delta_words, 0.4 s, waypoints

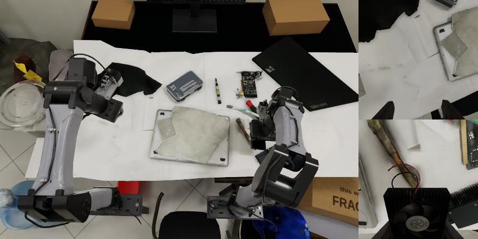R 307 811 290, -1 100 -1, 100 1 -8, 56. L -228 645 332, 16 93 32, 91 -1 -42, 60. Camera 899, -1 91 41, 100 1 0

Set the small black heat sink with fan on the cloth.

R left 164 down 4 away 15 cw 2 close 16 L open 1
